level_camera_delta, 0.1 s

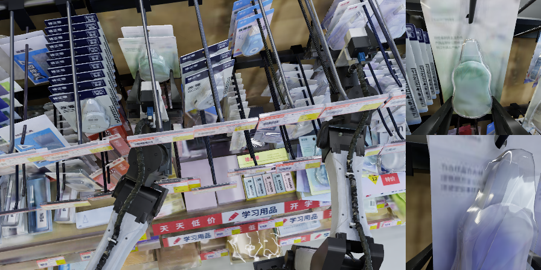R 272 687 504, -9 -31 94, 100 -4 8, 93. L -93 697 387, -4 -19 98, 100 1 4, 60. Camera 1140, 0 93 36, 100 0 0

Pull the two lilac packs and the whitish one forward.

R497498507501500500500 L500500500500500500493
